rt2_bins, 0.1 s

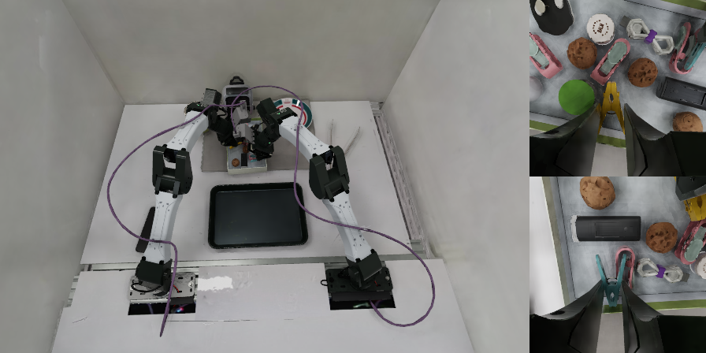R 461 2 51, 1 56 -83, 100 1 2, 18. L 536 88 50, 16 -65 -75, -96 -26 2, 22. Camera -160 4 969, 50 -2 -87, -3 -100 1

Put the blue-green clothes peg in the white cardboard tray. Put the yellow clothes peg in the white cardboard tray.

0 128 128 128 129 128 128 255 128 128 129 128 128 128 255
